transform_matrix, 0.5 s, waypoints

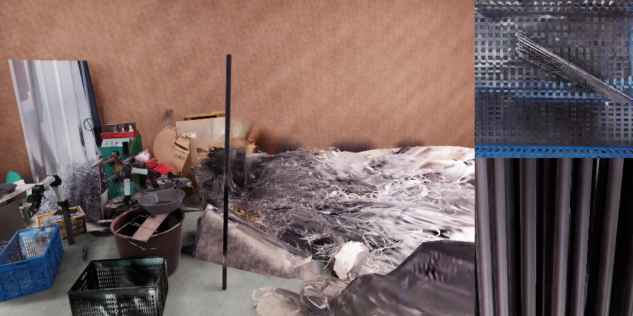R 117 -644 527, 4 -26 -96, -94 -34 5, 51. L -363 404 561, -14 38 -92, 96 26 -3, 95. Camera -2707 -1062 1608, 95 -19 -24, -19 -98 0
right matrix: 0.343 -0.939 0.042 0.117 -0.904 -0.341 -0.259 -0.644 0.257 0.051 -0.965 0.527; gripper: 0.051
left matrix: -0.230 0.964 -0.135 -0.363 0.888 0.265 0.376 0.404 0.398 -0.033 -0.917 0.561; gripper: 0.095

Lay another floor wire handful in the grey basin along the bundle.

right matrix: 0.346 -0.938 0.035 0.116 -0.919 -0.346 -0.188 -0.629 0.189 0.033 -0.981 0.549; gripper: 0.091
